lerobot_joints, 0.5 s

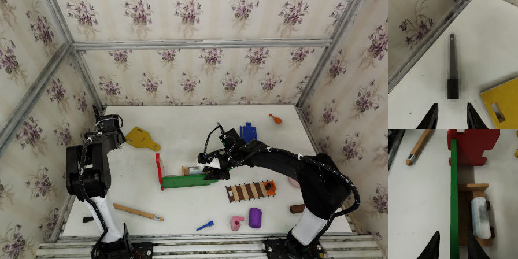R joints 33 100 64 -28 -38 -50, 263 0 97, -5 70 -71, 100 6 -1, 33. L joints 10 111 69 -8 -17 -19, 470 441 64, 54 40 -74, 59 -81 0, 36. Camera -149 59 875, 64 -2 -77, -2 -100 0
{"right_j1.pos": 33.3, "right_j2.pos": 100.1, "right_j3.pos": 63.6, "right_j4.pos": -27.8, "right_j5.pos": -37.7, "right_j6.pos": -49.7, "right_grip.pos": 35, "left_j1.pos": 10.4, "left_j2.pos": 111.2, "left_j3.pos": 69.0, "left_j4.pos": -8.3, "left_j5.pos": -17.1, "left_j6.pos": -19.4, "left_grip.pos": 38}

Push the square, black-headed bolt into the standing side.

{"right_j1.pos": 33.3, "right_j2.pos": 100.1, "right_j3.pos": 63.6, "right_j4.pos": -27.8, "right_j5.pos": -37.7, "right_j6.pos": -49.7, "right_grip.pos": 35, "left_j1.pos": 10.9, "left_j2.pos": 117.1, "left_j3.pos": 69.1, "left_j4.pos": -1.7, "left_j5.pos": -17.0, "left_j6.pos": -18.7, "left_grip.pos": 38}
